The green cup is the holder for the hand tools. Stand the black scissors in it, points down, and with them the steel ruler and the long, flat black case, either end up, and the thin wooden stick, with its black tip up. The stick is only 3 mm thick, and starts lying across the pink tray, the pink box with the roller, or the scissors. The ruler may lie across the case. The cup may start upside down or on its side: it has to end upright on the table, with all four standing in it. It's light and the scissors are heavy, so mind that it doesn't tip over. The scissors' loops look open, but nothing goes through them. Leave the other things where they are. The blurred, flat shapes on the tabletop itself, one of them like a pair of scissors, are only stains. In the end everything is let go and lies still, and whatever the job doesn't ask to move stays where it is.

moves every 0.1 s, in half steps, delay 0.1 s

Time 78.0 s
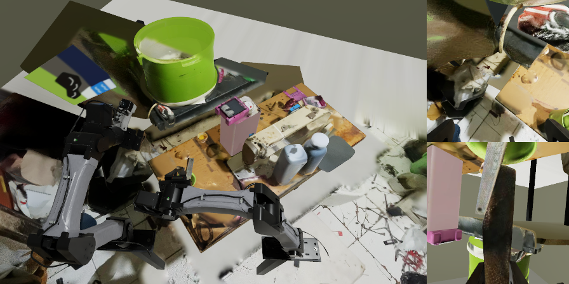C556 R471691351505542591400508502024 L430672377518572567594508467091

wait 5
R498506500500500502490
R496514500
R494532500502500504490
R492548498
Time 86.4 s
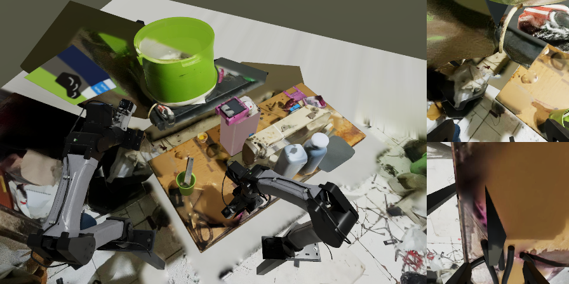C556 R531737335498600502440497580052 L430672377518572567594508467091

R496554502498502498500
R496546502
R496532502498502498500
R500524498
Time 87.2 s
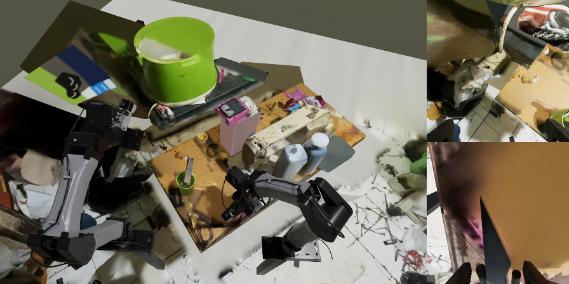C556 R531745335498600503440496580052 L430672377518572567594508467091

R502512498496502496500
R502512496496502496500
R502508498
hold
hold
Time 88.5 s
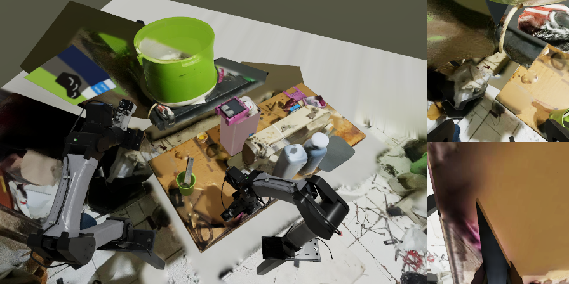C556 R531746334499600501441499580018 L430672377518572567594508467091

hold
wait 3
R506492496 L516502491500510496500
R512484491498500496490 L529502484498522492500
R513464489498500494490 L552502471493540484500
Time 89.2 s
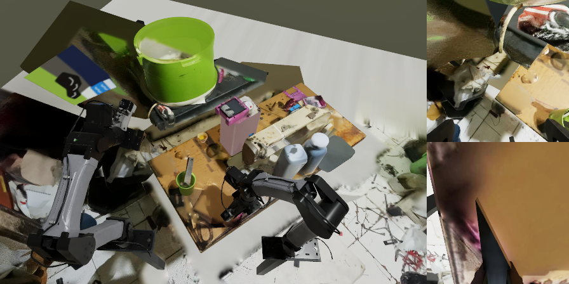C556 R531746334500600501441499581018 L430672377518572567594508466091

R517444489497502490490 L572502458491556476500
R506416496511500485490 L587502443486570471500
R494396500525498483490 L601498434484580465500
R478386497541490476490 L606496430484586463500
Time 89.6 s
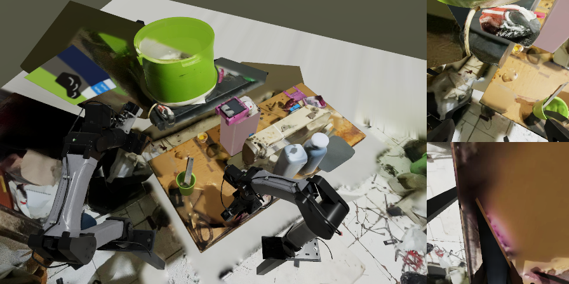C556 R531741332504600498441504580018 L438672373539571558584498445091

R474386495552488465490 L608488428486588461500
R462390496562482459490 L604484426486588459488
R456392498570480454490 L604480422486588457488
R447402513574476456490 L602480422486586455480
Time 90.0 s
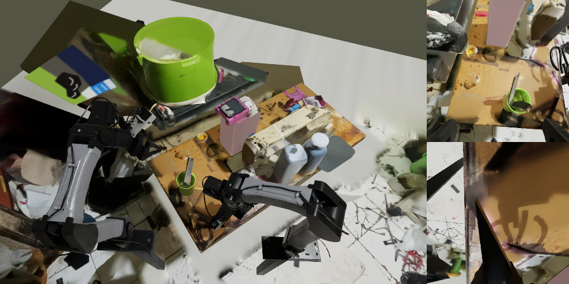C556 R520725328514597520430496571018 L451673367567567532556482419083

R443406525576472462490 L604478418484586455486
R437408548578468470490 L592476427484576459480
R431408560579464476490 L578476434484566463487
R424410572579462482490 L557478447484548471493
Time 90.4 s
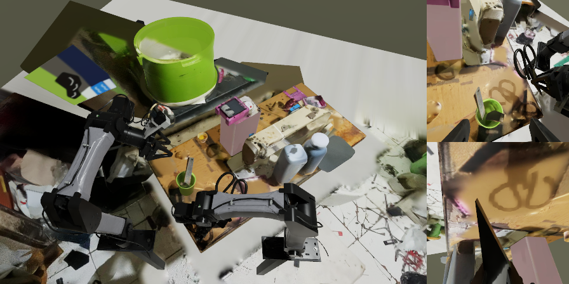C556 R506717327522584549418489556018 L465674361583556498518471406058

R420410576579458484490 L542480456485534477500
R416410577577456484490 L526478467487520483500
R408408573577456486490 L516476471487512485500
R409414563570460490490 L513478473487508487500
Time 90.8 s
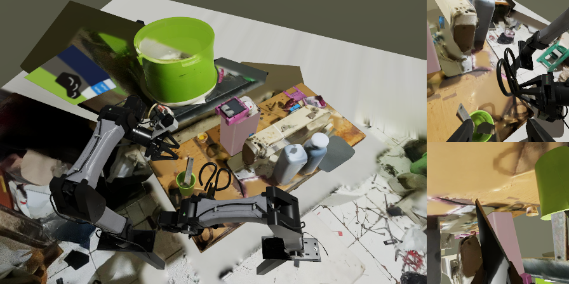C556 R494710335517565574409482537018 L471674358585551484501469405054

R417418555564466493490 L511478475485506489500
R436426542552474497490 L509480477485506491500
R454434533544482500490 L509482477485506491500
R473454523534490502490 L509486479488504493500
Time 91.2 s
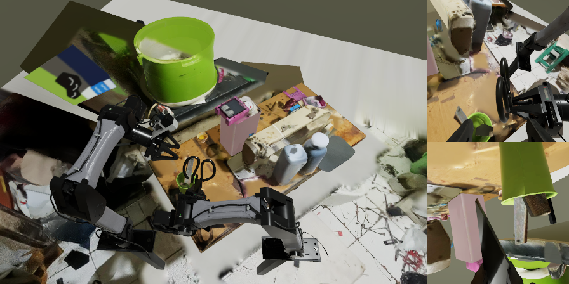C556 R484706341507549587404481518018 L471673357585549483499469405054

R489474517528494500490 L505492484490502495500
R499486514524498499490 L503494490492500496500
R503490512522498499490 L500498494
R501482512522500501490
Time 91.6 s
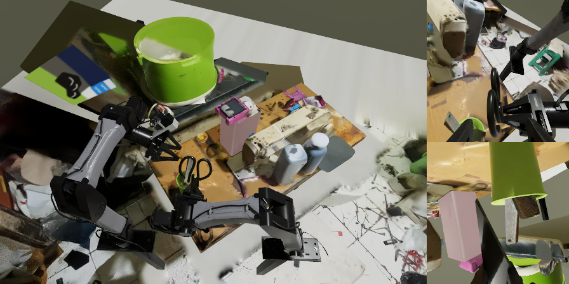C556 R482707342504546589403481514018 L472671355587546479496465407054

R501476512522500501490
R499470512522500501490
R501468512522500501490
R501468512522500501490
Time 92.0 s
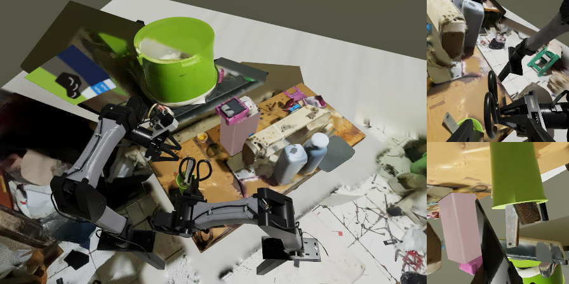C556 R482708342504546589403481514018 L472671354587545479496464407054

R501468512522500501490
R501468512520500501490
R503472510516500501490
R502476506512500501490
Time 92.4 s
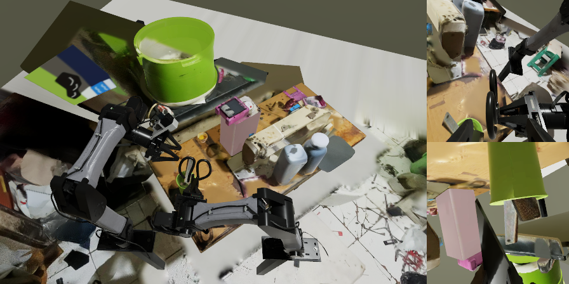C556 R481707343503541591403480513018 L472671354587545479496464407054

R502480504508500502490
R502482502
R502486500
R502490500
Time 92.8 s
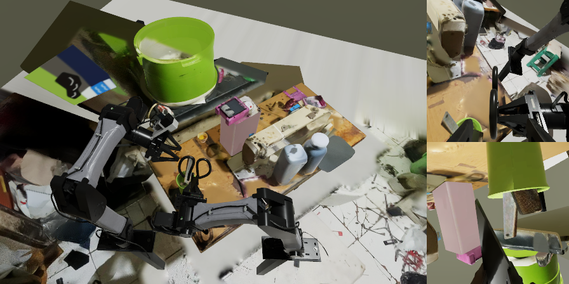C556 R482705344504537593403481512017 L472671354587545479496463407054

R502492498
R502492498
R502492498
R502494498
R500498498
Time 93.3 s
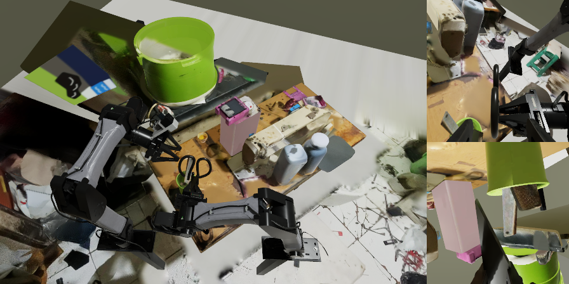C556 R482704344503537593403480512017 L472671354587545479496463407054

hold
R500504500
R500504500
R500504500
R500504500
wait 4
L508504508502498502500
L519508513504496502500
L537516512
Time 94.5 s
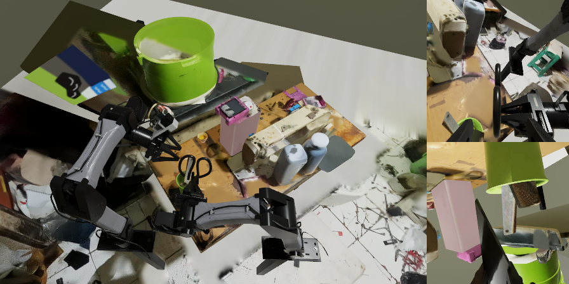C556 R482704344503537593403479512017 L473672355587545480497464407054

L555522509502496500500
L564524502
L566524500
L558520501504496498500
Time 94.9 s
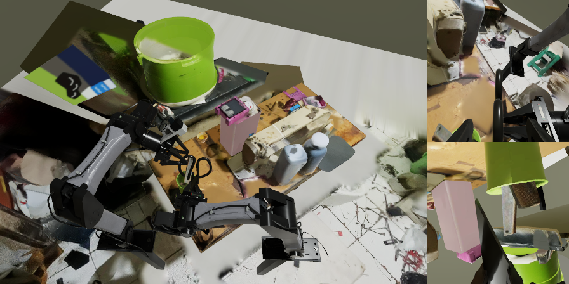C556 R482704344503537593403479512017 L480676353586546479497462407054

L550516501504498498500
L534508506
L522504503504500498500
L512500505
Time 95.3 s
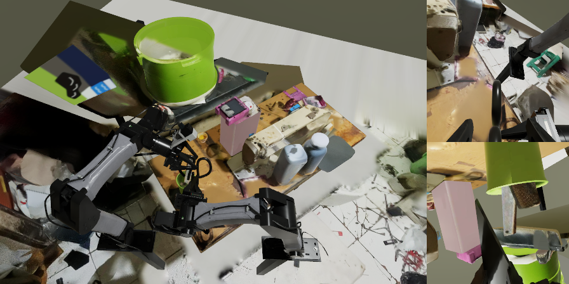C556 R482704344503537593403479512017 L486680351586546478497461408054

L510496503
L508496504
L506498502
L506498502
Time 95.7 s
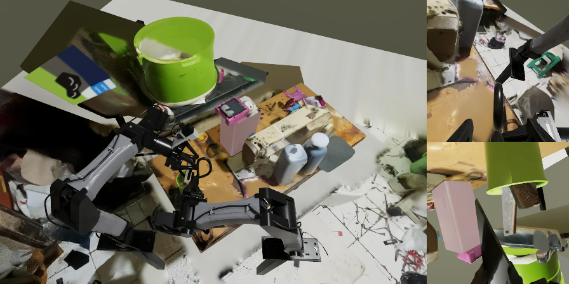C556 R482704344503537593403479512017 L487680351586546478498461408054

L506498502
L506498502
L504498502
hold
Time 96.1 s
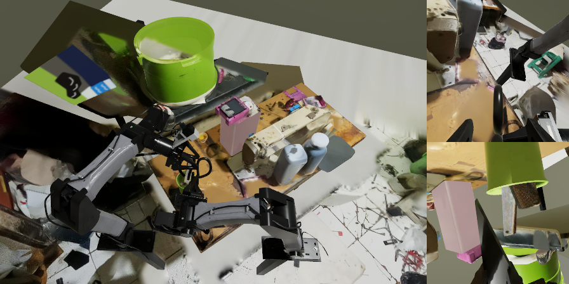C556 R482704344503537593403479512017 L487680351586546479497463407054

hold
hold
L500500500500500500460
L500500500500500500460
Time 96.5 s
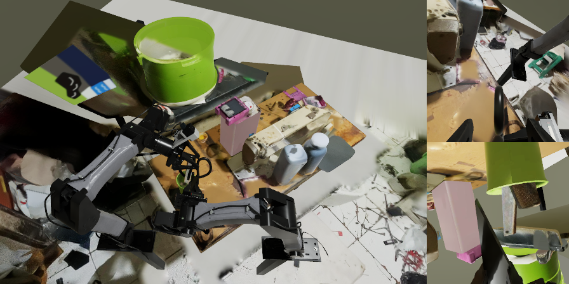C556 R482704344503537593403479512017 L488680351586546479497463407045

L500500500500500500464
L500500500500500500485
L500498498500500500488
L500498498500500500488
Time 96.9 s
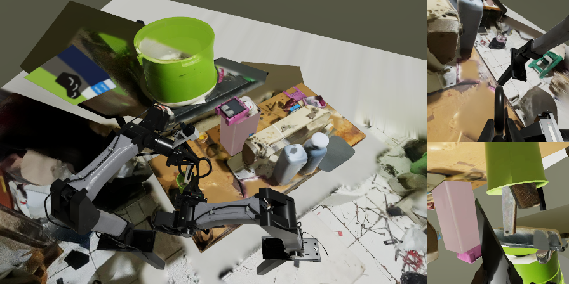C556 R482704344503537593403479512017 L488680351586546479497463407013

L500500498500500500488
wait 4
R500500500500500500524
R500500500500500500524
R500500500500500500520
L500496500
L500494500
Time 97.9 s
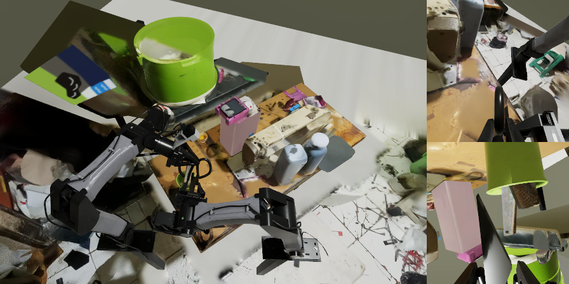C556 R482704344503537593403479512040 L488680351586547479498463407013

L500494500
L500494500
L500494500
L500494500
L500494500
L500494500
L500494500
L500494500
L500494500
L502494498
L502496498
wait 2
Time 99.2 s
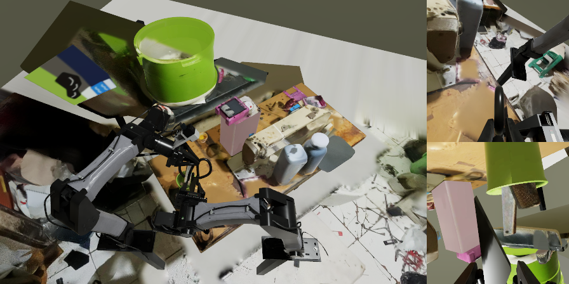C556 R482704344503537593403479512040 L488680351586546479497463407013

hold
R504498494500502498500
R509496487
R509490475 L504488504506502494490
R506484464 L508480508511504487490
R500478456 L515468511523506475490
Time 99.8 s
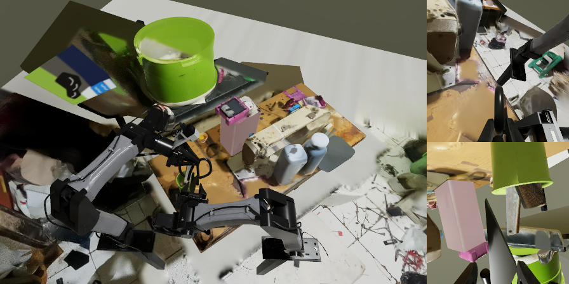C556 R483704342504538593403480512040 L488680351586546479496463407013

R495480454 L521456517532508466490
R494490464 L523446515540506462490
R494500472502502496500 L523444511542504464490
R501504484 L508458508539500474490
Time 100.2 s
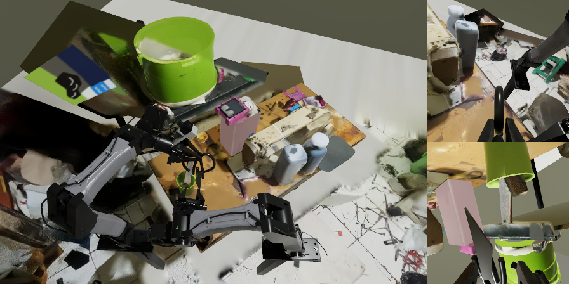C556 R481700335502538593403477511040 L490673352592535481489477403013

R502502492 L492468506535496484490
R500502494 L468488506526494499490
R498502496 L446506507521492509490
R496502496 L433520514515492515490
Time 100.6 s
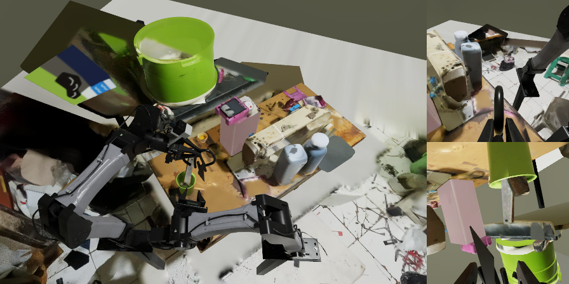C556 R482700334503537593403478512040 L488666352595530487488494401013

R494502496 L429522512511494515490
R496504496 L442520509509496514490
R498504496 L458522508505498510490
L478528507502500506490
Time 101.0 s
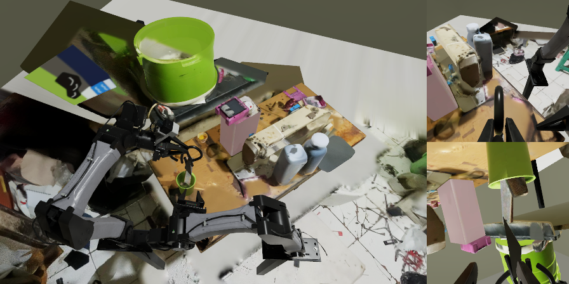C556 R481700334503537593403479512040 L478666355593535495494500400013

L492534508
L498542506
L498550504494500504490
L498546506
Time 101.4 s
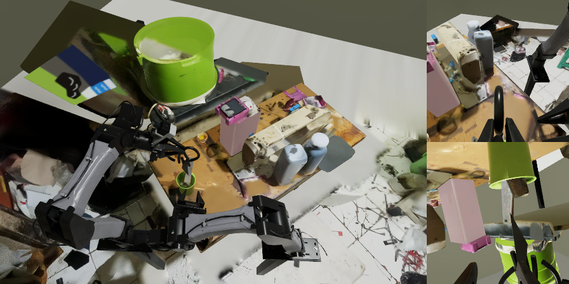C556 R481700334503537593403479512040 L477668355593537495494501400013

L498532508
L501522510
L501522510
L500522508
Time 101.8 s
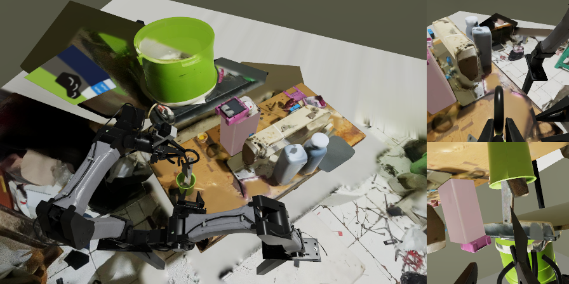C556 R481700334503537593403479512040 L476670355593537494494499400013

L498522508
L498520508
L498512506
L498508506
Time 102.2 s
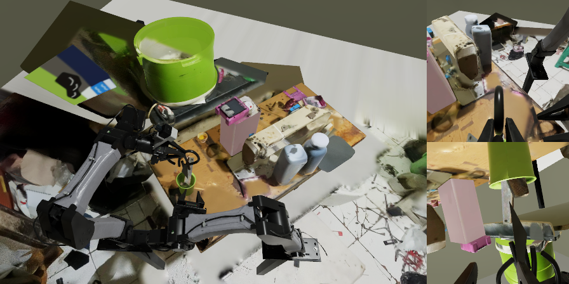C556 R481700334503537593403479512040 L476672355593537494494499400013

L498506506
L500506504
L500506504
L500506502
